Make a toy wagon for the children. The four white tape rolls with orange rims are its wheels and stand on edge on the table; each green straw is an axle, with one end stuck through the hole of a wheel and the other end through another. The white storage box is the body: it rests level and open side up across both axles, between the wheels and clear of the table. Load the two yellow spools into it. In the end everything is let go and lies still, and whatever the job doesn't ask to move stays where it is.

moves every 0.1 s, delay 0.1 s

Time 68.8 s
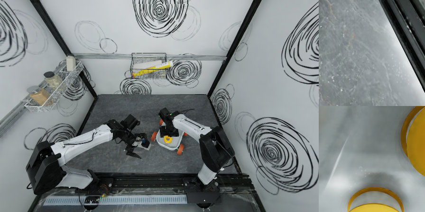C550 R517684339494600507600505508073 L480668308559577474461499408089

R511466489497500494500
R511452489497500494500
R515454490497500496500
R519463490496500497500
R538480486494502497517
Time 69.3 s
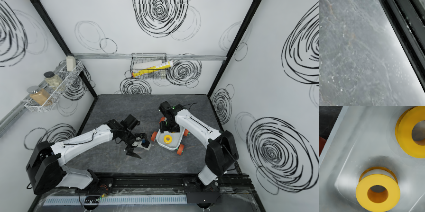C550 R517668340493599510599507508073 L480668308559577474461499408089

R553490486493504497517
R568492486495506497509
R575494485497506496500
R577493485500504494500
R577492487503503493500
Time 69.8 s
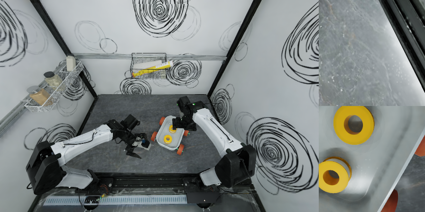C550 R539659339493599513600507495089 L480668308559577474461499408089

R573493489505502493500
R570495490506502493500
R558499491503503493500
R546502493502504493500
R526506496499501495500
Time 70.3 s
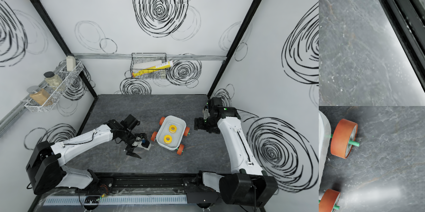C550 R568651335500597525598505482089 L480668308559577474461499408089

R513509498497499496500
R505510498496498497500
R504511498496498498500
R504511498496499498500
R504511498496499498500
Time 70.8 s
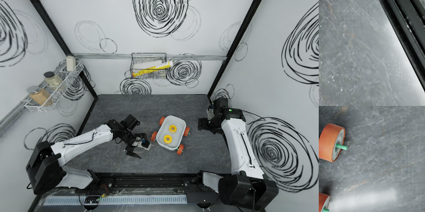C550 R572651335502596527598503482089 L480668308559577474461499408089

R503509499496499498500
R503507500
R502505500
R501503500
hold
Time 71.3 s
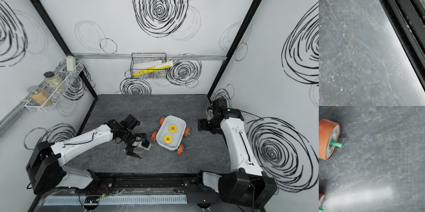C550 R572653334504597524599501483089 L480668309559577474461499408089

hold
hold
hold
hold
hold
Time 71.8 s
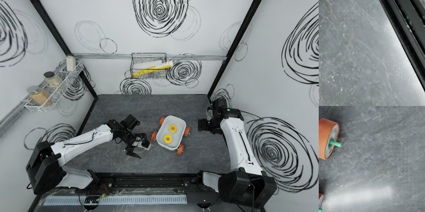C550 R573653334504597524599500483089 L480668309559577474461499408089

hold
hold
hold
hold
hold
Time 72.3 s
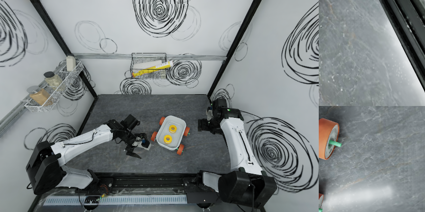C550 R573653334504597524599500483089 L480668309559577474461499408089

hold
hold
hold
hold
hold
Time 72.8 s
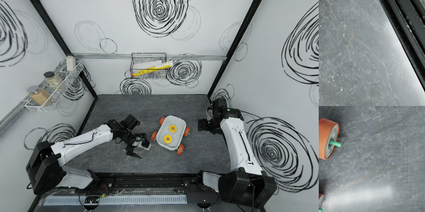C550 R573653334504597524599500483089 L480668309559577474461499408089

done
